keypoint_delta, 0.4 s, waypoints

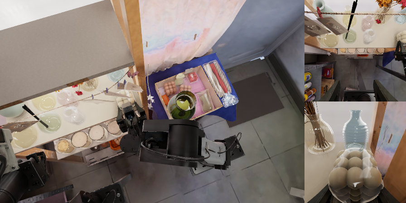R -90 723 198, -34 18 92, 94 -1 35, 60. L -290 496 -3, -18 85 49, 94 -1 35, 54. Camera 751, 1 96 28, 100 -1 0

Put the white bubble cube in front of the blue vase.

R501501500486503495514500505 L500500500505500502496501499
